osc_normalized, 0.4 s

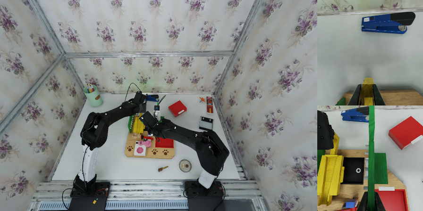R 342 -53 157, 70 -4 -71, -6 -100 0, 8. L 516 68 95, 66 -4 -75, -5 -100 1, 16. Camera -127 -60 887, 64 -1 -77, -1 -100 0

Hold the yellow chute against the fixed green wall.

[0.000, 0.000, 0.000, 0.000, 0.000, 0.000, 1.00, -0.005, 0.037, 0.037, -0.005, -0.022, 0.005, 1.00]
